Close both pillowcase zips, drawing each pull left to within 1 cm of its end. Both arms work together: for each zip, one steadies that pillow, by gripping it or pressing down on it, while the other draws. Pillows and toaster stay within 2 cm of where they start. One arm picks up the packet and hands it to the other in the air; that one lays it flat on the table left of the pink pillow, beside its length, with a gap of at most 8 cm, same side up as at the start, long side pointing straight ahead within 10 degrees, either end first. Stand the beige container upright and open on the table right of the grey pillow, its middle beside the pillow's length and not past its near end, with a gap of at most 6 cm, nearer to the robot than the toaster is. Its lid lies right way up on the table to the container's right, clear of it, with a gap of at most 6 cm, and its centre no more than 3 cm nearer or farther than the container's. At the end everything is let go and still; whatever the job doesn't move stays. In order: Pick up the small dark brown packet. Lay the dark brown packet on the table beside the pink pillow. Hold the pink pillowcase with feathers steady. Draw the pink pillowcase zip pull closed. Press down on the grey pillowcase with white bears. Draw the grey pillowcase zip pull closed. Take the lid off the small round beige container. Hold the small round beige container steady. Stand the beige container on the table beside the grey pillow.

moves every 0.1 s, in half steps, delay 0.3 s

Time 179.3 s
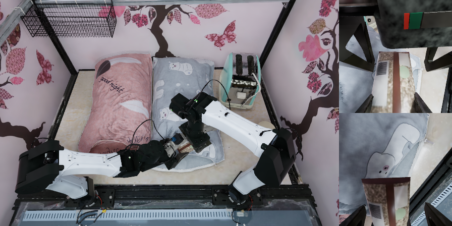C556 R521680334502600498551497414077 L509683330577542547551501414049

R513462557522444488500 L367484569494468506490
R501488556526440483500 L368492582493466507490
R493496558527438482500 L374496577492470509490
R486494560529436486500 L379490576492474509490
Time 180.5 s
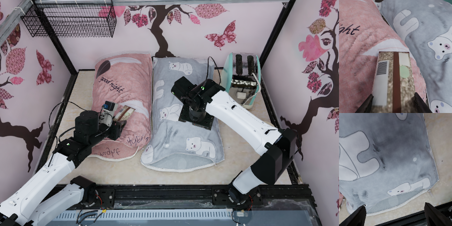C556 R523668352506596526595502470077 L442673361535551579592498460049

R492492533519470496500 L386488505516492501490
R494488527517482500500 L380496506518492505490
R495488521515490503500 L377500511519492508490
R495488518514496504500 L383518508522496510490
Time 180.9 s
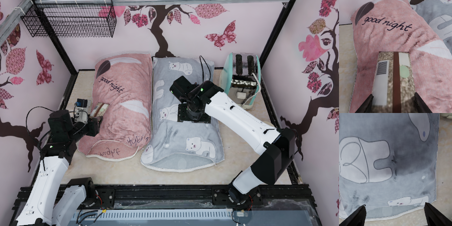C556 R521669357504594534600498494077 L416672363518549585598497481049

R496490517512498503500 L392526507527500513490
R497490515512498503500 L416538499529508515490
R497490515512500503500 L433532499531512518490
R497490515511500505500 L448526501530516520490
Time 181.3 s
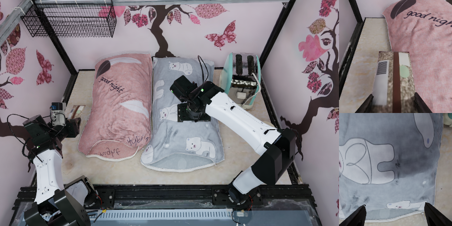C556 R520668358503593536600497500077 L391678363503549587600496499049

R497490515511500505500 L454526500530516520490
R497490515511500505500 L458524501529514522490
R497490515511500505500 L464526500527514521490
R498490513511500505500 L476524503524514521490
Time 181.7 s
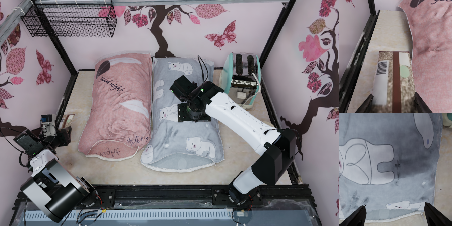C556 R520668358503593536600497500077 L376691360498547588600494505049

R498490513511500505500 L482522505523514520490
R498490513511500505500 L496520507520514521490
R496490514511502505500 L502520508518512519490
R496490514511502505500 L507520507518512517490
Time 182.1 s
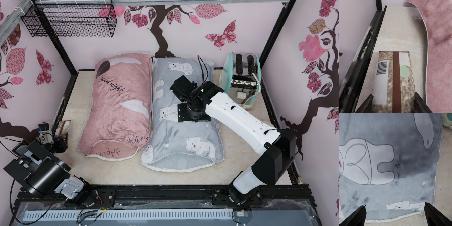C556 R520668358503593536600497501077 L369702358497544590600494506049

R497490515511502505500 L510522507516512516490
R496492514511502505500 L514518504515512510490
R496490514511502505500 L518512502512512508490
R496492514511502505500 L515498503512512508490
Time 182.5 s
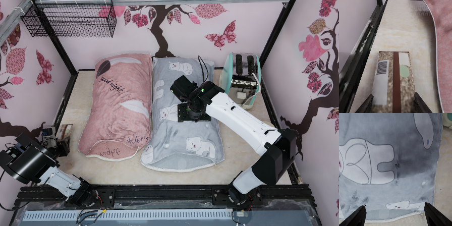C556 R520668358503593537600497501077 L368711358496543590600495506049

R496490514511502505500 L518498498508510503490
R496492514511502505500 L519496496506508502490
R496492514511502505500 L519496496506508502490
R496492514511502505500 L519496496506508502490
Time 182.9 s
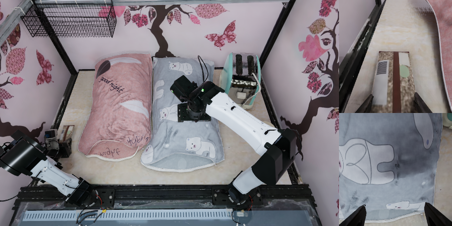C556 R520668358503593537600497501077 L368715358497540591600497504049

R496492514511502505500 L518496495506508502490
R496492514511502505500 L519496496504508501490
R497492512508502506500 L519496496504508501490
R496492509507500504500 L519496496504508501490
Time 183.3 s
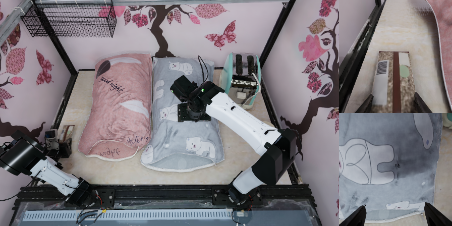C556 R520668358503593537600497501077 L368715358497540592600498504049

R498494506 L519496496504508501490
R501498503 L519496496504508501490
L519496496504508501490
L517496497504508501490
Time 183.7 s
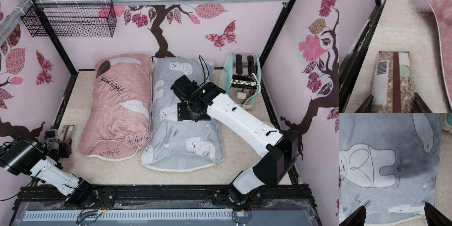C556 R520667360501592540600499500077 L368715358497540592600498504049

L513496499504506501490
L507496500
L504496501
L503496502
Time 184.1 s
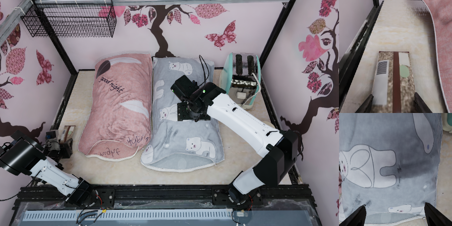C556 R520667360501591541600499500077 L369715358499539592600498502049

L503496502
L502496501
L502496501
L502496501
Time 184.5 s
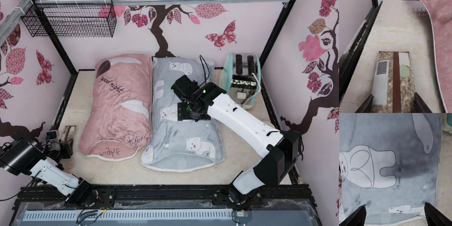C556 R520667360501591541600499500077 L370715358499539592600498502049

L501496503
L501496503
L499496502
L499496502
R500500500500500500460 L499496502502502501522
R500500500500500500460 L501496503502502501522
R500500500500500500460 L501496503502502501520
R500500500500500500474
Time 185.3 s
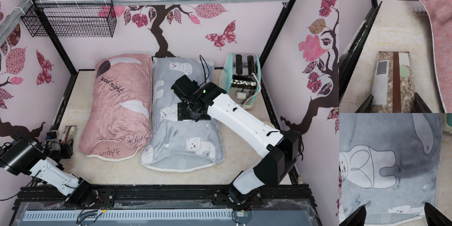C556 R520667360501591541600499500071 L370715358500539592600498502050

R500500500500500500486
R500500500500500500495
hold
hold
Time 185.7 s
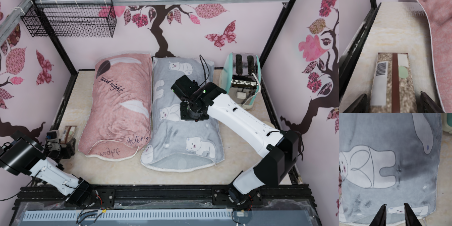C556 R520667360501591541600499500023 L370714358500538593600498501070

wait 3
L502496497498500496500
L507492490494500491500
L509476487494500491500
L508462484496500492500
L509458482496500492500
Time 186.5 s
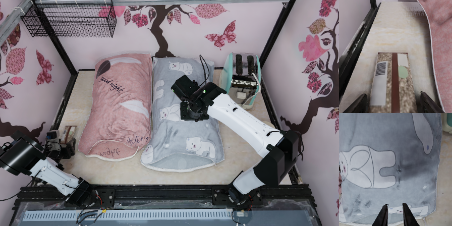C556 R520667360501591541600499500020 L370714358501538592600497500070

L512464482492500490500
L517468482491502489500
L519472482489502488500
L526476479486502488500
